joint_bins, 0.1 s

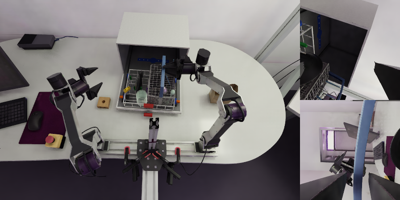R joints 10 97 60 26 -79 79, 339 -58 293, 1 100 -5, 2 -5 -100, 27. L joints 30 52 45 -28 62 -76, 280 272 297, 78 -56 -28, 37 7 93, 87. Camera -188 14 920, 48 0 -88, 2 -100 1

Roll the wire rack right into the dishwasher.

121 122 126 120 129 124 79 116 125 128 120 116 139 250
